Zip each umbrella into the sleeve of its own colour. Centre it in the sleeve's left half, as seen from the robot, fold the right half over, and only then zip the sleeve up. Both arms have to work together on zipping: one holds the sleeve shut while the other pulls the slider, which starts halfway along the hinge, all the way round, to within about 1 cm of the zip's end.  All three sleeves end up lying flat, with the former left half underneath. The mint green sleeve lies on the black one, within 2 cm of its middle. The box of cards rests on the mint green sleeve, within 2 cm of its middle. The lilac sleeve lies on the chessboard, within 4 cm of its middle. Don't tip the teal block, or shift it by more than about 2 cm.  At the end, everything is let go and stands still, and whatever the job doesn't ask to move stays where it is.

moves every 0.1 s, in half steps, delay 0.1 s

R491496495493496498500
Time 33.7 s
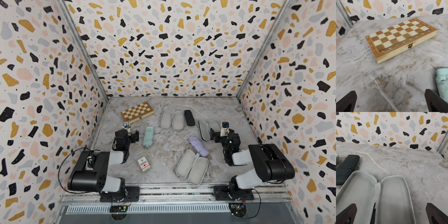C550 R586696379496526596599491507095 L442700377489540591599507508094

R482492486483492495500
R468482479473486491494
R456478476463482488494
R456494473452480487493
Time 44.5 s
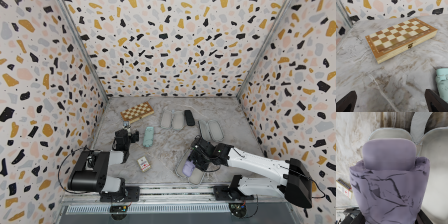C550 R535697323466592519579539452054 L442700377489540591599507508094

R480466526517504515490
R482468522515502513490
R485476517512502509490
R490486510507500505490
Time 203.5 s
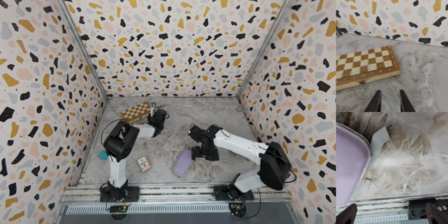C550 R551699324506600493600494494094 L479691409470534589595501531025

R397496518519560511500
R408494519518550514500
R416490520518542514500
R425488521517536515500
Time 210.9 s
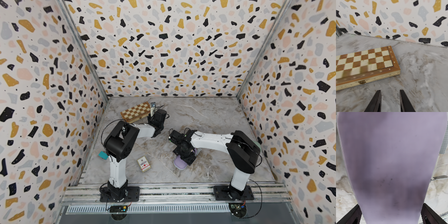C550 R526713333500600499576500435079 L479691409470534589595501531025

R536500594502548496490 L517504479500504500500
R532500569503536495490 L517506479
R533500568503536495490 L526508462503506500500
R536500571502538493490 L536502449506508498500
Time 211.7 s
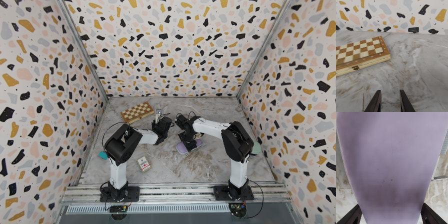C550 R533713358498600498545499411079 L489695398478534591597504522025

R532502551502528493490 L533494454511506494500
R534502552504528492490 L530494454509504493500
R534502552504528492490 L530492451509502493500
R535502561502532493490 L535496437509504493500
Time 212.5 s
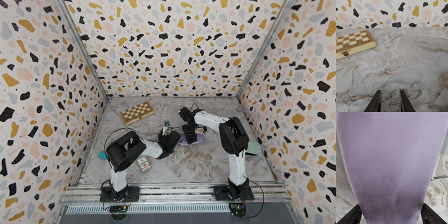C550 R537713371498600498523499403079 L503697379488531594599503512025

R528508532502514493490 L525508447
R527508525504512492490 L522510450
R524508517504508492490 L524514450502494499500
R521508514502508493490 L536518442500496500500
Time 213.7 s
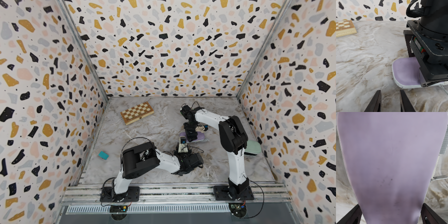C550 R539713376498600499516499401078 L528701355495530595600497507025

R510508500 L540534483497492510500
R510508500 L537534489497492512500
R510508500 L538536500497490512500
R510508500 L555538508499490511500
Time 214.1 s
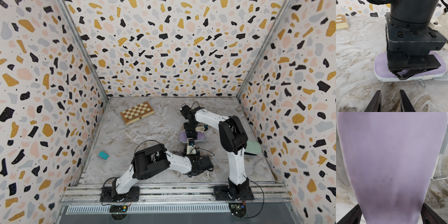C550 R539713376499600499516499401078 L540703353493532595600495509025

R509508498 L535536506498492514500
R509508498 L525534503498494514500
R509508498 L521530504500494516500
R509508498 L523528507500494513500
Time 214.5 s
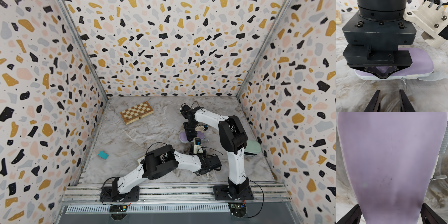C550 R540713376499600499516499401078 L550706355491533594599495512025

R507508499 L519530508498494514500
R509508498 L509530505500496516500
R509508498 L501528502500496516500
R509508498 L498528501500498516500
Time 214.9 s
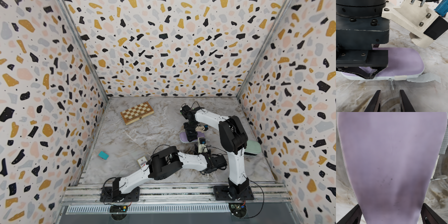C550 R540713376499600499516499401078 L555707356489534594599494513025

R509508498 L501528502500498513500
R507508499 L504528502500498513500
R507508499 L505528503500498513500
R509508498 L505528503500498513500
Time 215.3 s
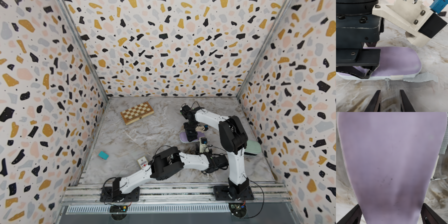C550 R540713376499600499516500401078 L557707357489534593599495514025

R509508498 L498528501500498513500
R507508499 L493528501500498513500
R507508499 L489528499500498513500
R507508499 L489526499500498513500
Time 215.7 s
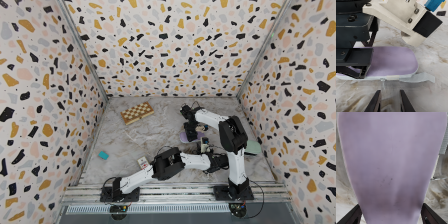C550 R540713376499600499516500401078 L559708357488534593599496514025

R509508498 L492526499500498510500
R507508499 L492522499500498510500
R507508499 L492512499501498507500
R507508499
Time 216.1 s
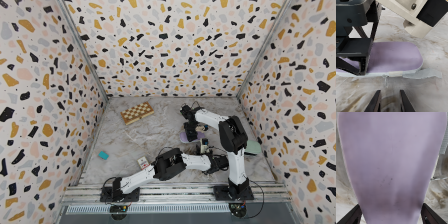C550 R540713376499600499516500401078 L558712357486534593599500515025

R507508499 L498494501
R509508498 L501494502
R507508499 L501496502
R507508499
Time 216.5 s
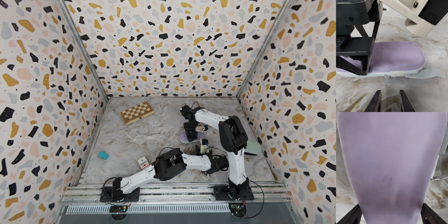C550 R540713376499600499516500401078 L557711357485533593599501515025

R507508499
R507508499
R506508498 L497504502
R507506499 L492510506
R509508498 L490512510500502500494
R507508499 L488514514500502500494
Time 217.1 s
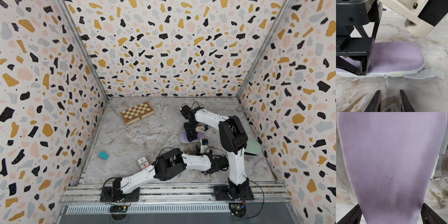C550 R540713376499600499516500401078 L557712357485533593599501515024

R506508498 L491506515
R506508498 L496494521
R507508499 L497490525501500494500
R506508498 L497486522
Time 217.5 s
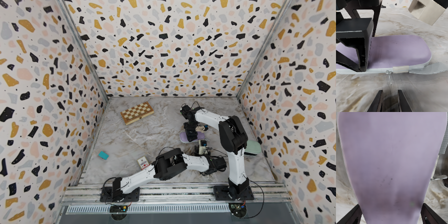C550 R540713376499600499516500401078 L556716357486533593599503514019

R507508499 L500484516
R507508499 L500482510
R508508497 L501482507
R506508498 L498482507
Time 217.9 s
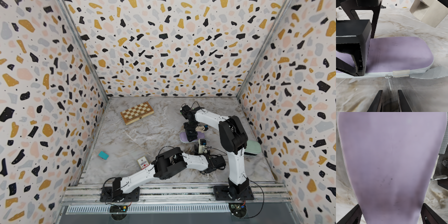C550 R540713376499600499516500401078 L556716359486533593599502514019

R506508498 L498482507
R509508498 L498482507
R507508499 L502480506
R506508498 L502484503
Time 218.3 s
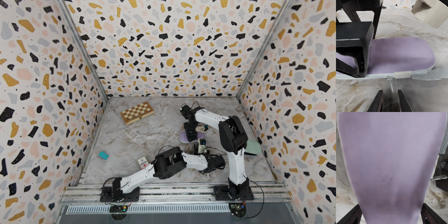C550 R540713376499600499516500401078 L555715360486532594599502514019

R508508497 L503494500
R507508499 L500504497
R507508499 L500510497
R507508499 L500510497
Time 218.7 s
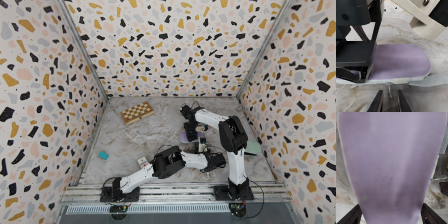C550 R540713376499600499516500401078 L556713361486532594599500514019

R507508499 L500508497
R506508498 L499506498
R506508498 L499506498
R506508498 L499506498
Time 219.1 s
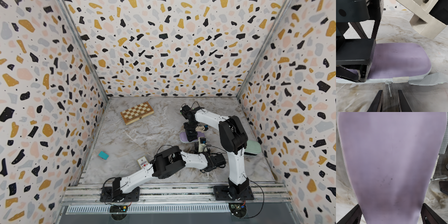C550 R540713376499600499516500401078 L556713360487533593599500514019

R506508498 L499506498
R506508498 L499504498
R507508499 L499504498
R507508499 L499504498
R506508498 L499504498
R508508497 L499504498
R507508499 L499504498
R507508499 L499504498
R506508498 L499504498
R506508498 L500504500500500500491
R506508498 L500506500500498500491
R508508497 L500508500500498500492
R507508499 L500508500
R506508498 L504506502500500500493
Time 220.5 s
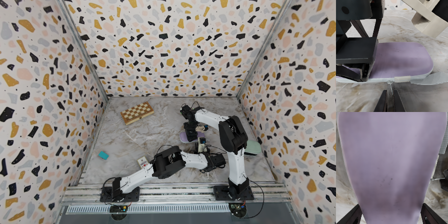C550 R540713376499600499516500401078 L555714360486533593599501515006

R506508498 L504506502
R507508499 L504506502
R506508498 L504506502
R506508498 L504506502
R506508498 L506506501
R506508498 L504506502
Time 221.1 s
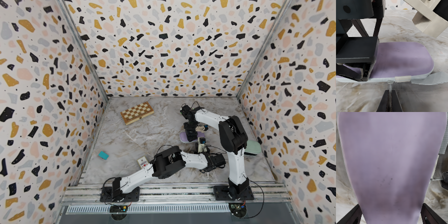C550 R540713376499600500516500401078 L555714360486533593599501515003

R506508498 L503504500
R505508496 L503504500
R505508496 L502506499
R505508496 L500504500
R505508496 L500504500
R505508496 L500504500
R503508495 L499504498
R503508495 L499504498
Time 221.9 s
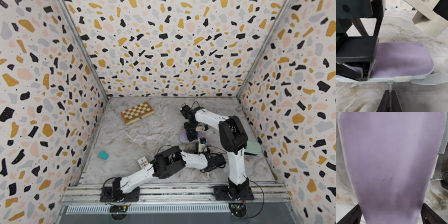C550 R540713376500600500516500401078 L556714361486533593599500515003

R503508495 L499504498
R503508495 L499504498
R503508495 L499504498
R503508495 L499504498
R503508495 L499504498
R503508495 L500504500
R503508495
R503508495 L500504500
R503508495
R503508495
R503508495
R503508495
R503508495
R502508496
R514508499498500494490 L483504495
R528508503499500488490 L465504492
R541508506500500484490 L449502487
R553508509501498482490 L435502482
R554508511502498480490 L434502481
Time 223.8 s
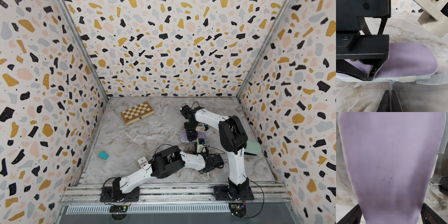C550 R540713376501600500515500401078 L554714360487531594599499514002

R555508515504496479490 L436502479495498504499
R555508515504496479490 L434502481495496504499
R555508515504496479490 L431502483495496504499
R555508515502494480490 L430500482495498504499
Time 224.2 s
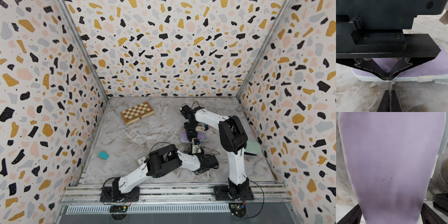C550 R540713376501600500515500401078 L547714359487531594599498514003

R555508515502492480490 L428500483
R555508515504486479490 L434500481495502504499
R554508516504480479490 L443500479495504504499
R554508516502468480490 L454500477495508504499
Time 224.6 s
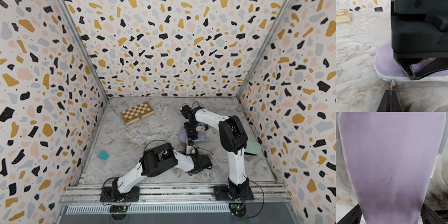C550 R541713377501600500517500402078 L537714358487531594599498515003

R552508515502456480490 L465500474495512504499
R553508512501448479490 L472500471495514504499
R553508512501444479490 L475500471495516504499
R555508508500440480490 L476502476497514505499
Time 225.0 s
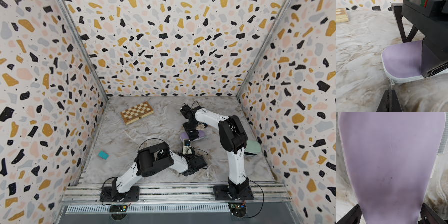C550 R540713376501600500535499406078 L534713357493532595600497508003

R556508507498438478490 L476500479498514507499
R556508507498436478490 L478500479498512507499
R556508507498436478490 L476500479499512508498
R558508506498434478490 L474500483499510508498
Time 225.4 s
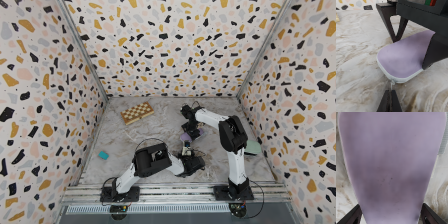C550 R540713375500600499555500416078 L535713356501532595600496500003

R558508503497434477490 L474500483499510508498
R558508500496434478490 L473500488499510508498
R557508498496432478490 L472500494500508510498
R558508500496430478490 L468500495502508509498
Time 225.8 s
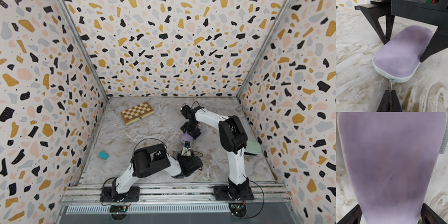C550 R539713374500600499577500437078 L537713354512533594599496489003

R557508501496430478490 L463500496502506509498
R558508500496430478490 L456498499502504509498
R558508500496430478490 L453496501502502509498
R557508504498430478490 L452498500502502509498
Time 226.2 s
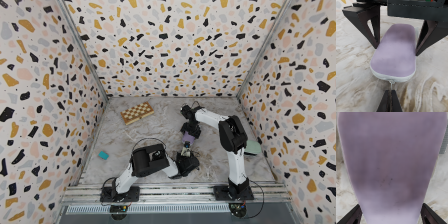C550 R539713372500600498592500460078 L537713353521533592598496480003

R555508508500430480490 L452500494502504509498
R556508507500432480490 L458500495502504509498
R555508505500432480490 L461500495502504509498
R553508506498430481490 L466500499501504507498
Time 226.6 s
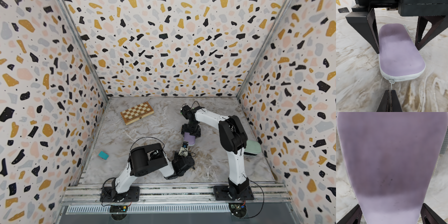C550 R540713371500600497599500484078 L536713353527532591596496473003

R552508505498430481490 L464498506501502507498
R551508503498430481490 L466498509501500507498
R551508503498428484490 L465500510499500508498
R549508505498428484490 L464500513499498508498
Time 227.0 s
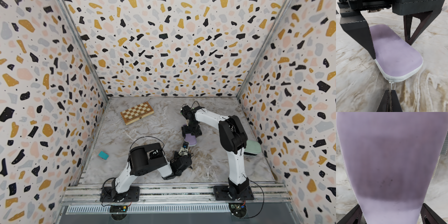C550 R541713369500600496599500515078 L537713352536532588593497463003

R547508504498428484490 L466500514501498507498
R545508503499426486490 L462500517501496507498
R542508505497426487490 L461500518501496507498
R540508502496424488490 L457500526501494507498
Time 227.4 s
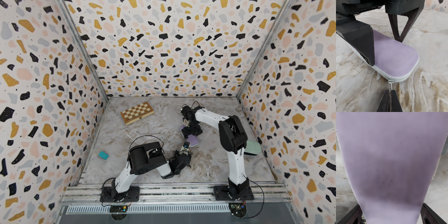C550 R542713368501600495591501541078 L540713352545532583588497453003

R538508500496424488490 L455502533501492507498
R537510502497424490490 L452502535502492509498
R537510502497424490490 L448502538501490507498
R535510503497432490490 L437504539502488506498
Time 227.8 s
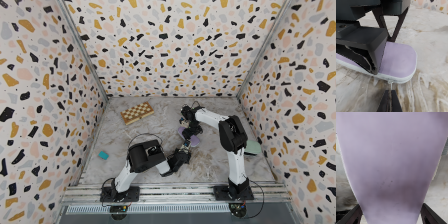C550 R544712367502600494579503562078 L541713353551532580585497447003

R535510506500440490490 L428504541502488506498
R536510507500454490490 L420504540502484506498
R535510508501466489490 L415500544502482506498
R535512508501474489490 L411500545501478504498
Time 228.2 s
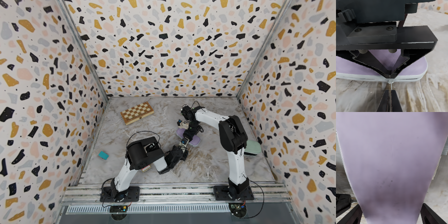C550 R545712366502600493561504579078 L538713357556532576581498441003

R535512508503478488490 L406500546499476506499
R533512507503480488490 L402500547499476506498
R535512506501480489490 L399500549499474506499
R535512506500480487490 L393500551499472506499
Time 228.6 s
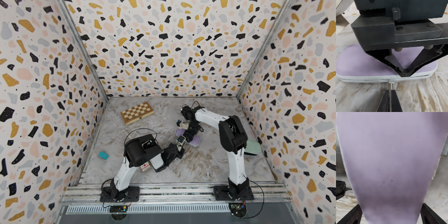C550 R545712366502600493558504582078 L534713360559531575579498438003

R537512504500480487490 L390498551499470506499
R538512503500480487490 L389500549498470507499
R538512503500480487490 L389500549498470507499
R541512503499474488490 L393500538498472507499
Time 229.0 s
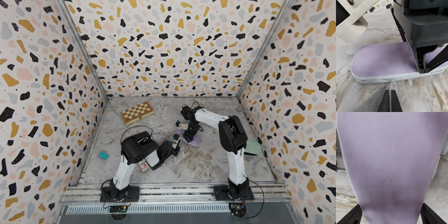C550 R544712367502600495551504586078 L526713364560531574578498437003

R541510503499466488490 L397500527499476506499
R540510499496458488490 L407500512499484506499
R538510496494452489490 L423500499498490504499
R536510494493450491490 L439500487497494505499
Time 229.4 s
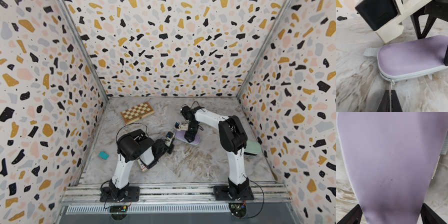C550 R545712367502600495538504593078 L517713367558530575579499439003

R536510494493448491490 L439500487497492505499
R537510492491446492490 L440500489497490505499
R537510492491446492490 L443502486498490507499
R535510490491444492490 L449502490498490507499
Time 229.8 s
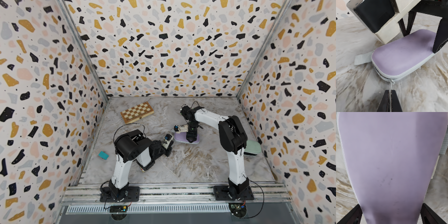C550 R546712367502600495509505599078 L516713361567530568572498431003

R534510486488444491490 L449502494498488507498
R533510484488442491490 L455502495501490507498
R532510482487440493490 L461502495501492507498
R531510481485438494490 L463502498502490509498
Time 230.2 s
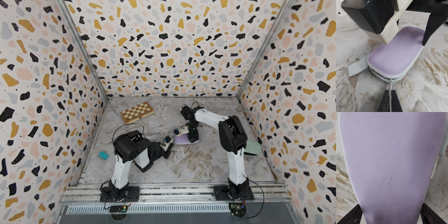C550 R547712368502600495485505599078 L516713357572530563567497425003

R531510478485436494490 L467502500502490509498
R530510479485434494490 L471502502502492509499
R530510479485430494490 L471502505503492510499
R531510481485430494490 L467502510503492510499
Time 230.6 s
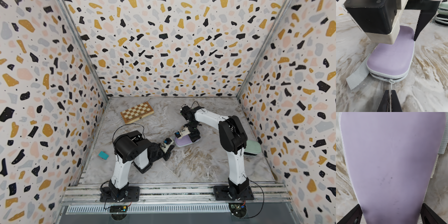C550 R547712368502600494464506593078 L517713353576530558562496422002

R531510481485428494490 L466502514503492510499
R527510476483428495490 L463502524503490510499
R526510472483428495490 L462502532503488510499
R517512464480438498490 L470502546502486509499
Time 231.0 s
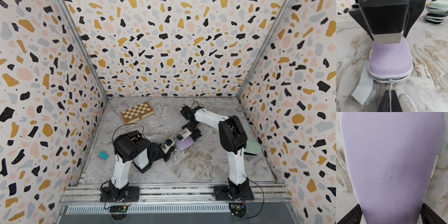C550 R548712369502600494439506579078 L518713351580530552555497417003

R512512457479448499490 L480504549500486510499
R507510454479458499490 L484504551500486510499
R503510449477468500490 L484502554502482509499
R498510446476474501490 L481500553501482507499
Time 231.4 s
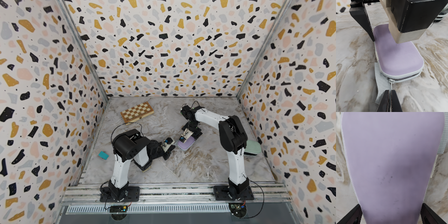C550 R549712371503600495426506567078 L519713353582531549552497415002

R496510442474478503490 L480498556502480506499
R493510439474480503490 L482498555502480506499
R492510438474480503490 L482498555502480506499
R491510436472480504490 L482498552502482506499
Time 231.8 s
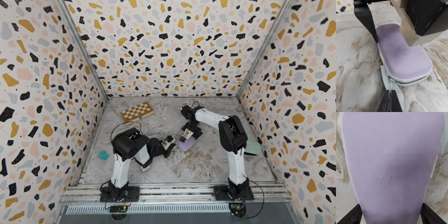C550 R549712371504600496424506565078 L519714356581532549552497415002

R491510436472482504490 L481496548504482505499
R491510436472482504490 L481496543504482505499
R491510436472484504490 L481496543504480505499
R491510436472484504490 L481496543504478505499
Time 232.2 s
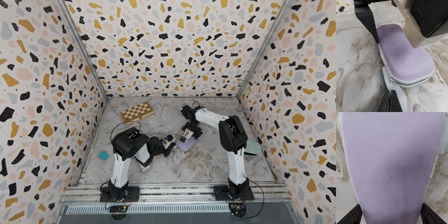C550 R549712372504600496423505564078 L520714357582532547551497414002

R492510435472484504490 L481496543504478505499
R492510435472484504490 L481496543505478506499
R492510435472484504490 L481496543505478506499
R492510435472484504490 L481496543504478505499
R492510435472484504490 L481496543504478505499
R495508451480488503490 L484496535504482505499
R495506468486492501490 L488498527502486503499
R496502482493496501490 L490498520502490503514
R495500497498498501490 L494498512501494502508
R493500495 L494496512501494502519
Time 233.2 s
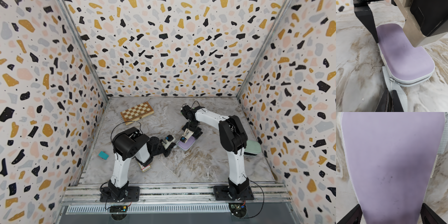C550 R549712372504600496423505564078 L520715357582533547551497414009

R495500494 L498480517505494496512
R495500494 L500472520508492494508
R495500494 L500470520507492492500
R495500494498498501517 L500470520507492492500
